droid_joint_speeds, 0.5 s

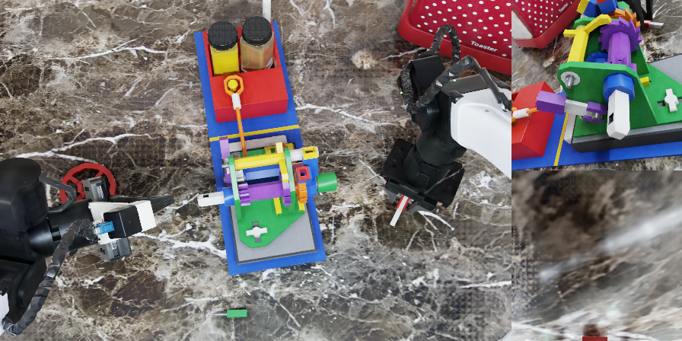R joints 13 106 65 -57 -7 41, 273 -219 17, -17 9 -98, -48 -88 0, 28. L joints -10 64 17 16 53 54, 236 124 127, 36 -88 -30, -88 -21 -43, 0. Camera 1 -2 853, 36 1 -93, 0 -100 -1

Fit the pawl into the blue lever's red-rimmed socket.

[0.00, -0.02, 0.03, -0.08, 0.00, 0.00, 1.00, -0.03, 0.01, 0.03, -0.05, -0.03, -0.06, 1.00]
